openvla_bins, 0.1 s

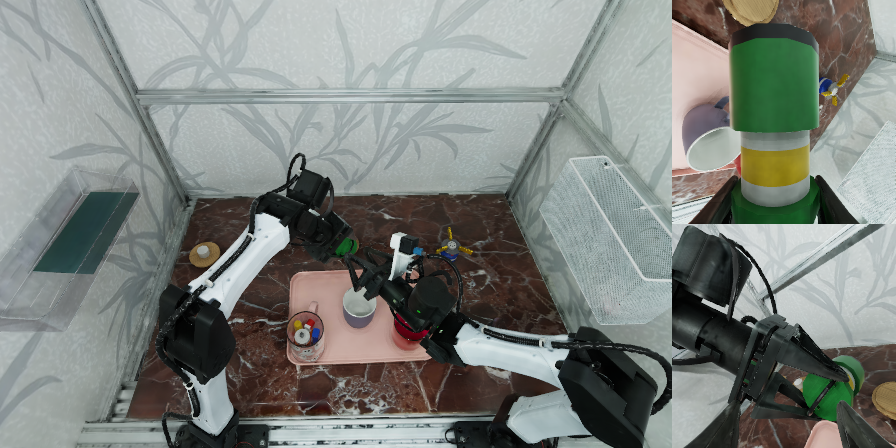R 50 68 748, -65 -63 43, 63 -11 77, 66. L 21 53 819, 57 34 75, 62 -77 -12, 54. Camera 889, 0 -64 -77

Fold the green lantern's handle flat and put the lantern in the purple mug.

123 121 130 125 125 132 176 128 128 127 128 128 128 35
